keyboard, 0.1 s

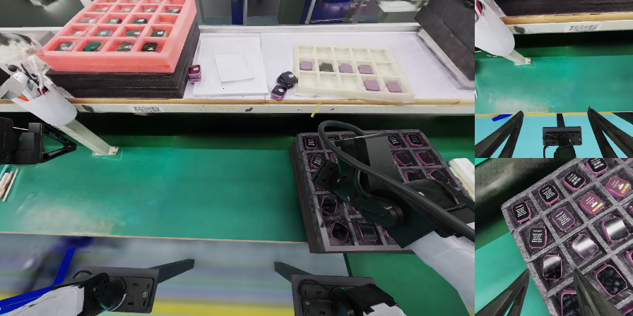R 249 419 169, 23 82 52, 86 9 -51, 61. L -374 250 168, 2 89 46, 100 0 -4, 92. Camera 565, -2 88 48, 100 2 0

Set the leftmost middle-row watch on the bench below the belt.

R> f3 k1 x1
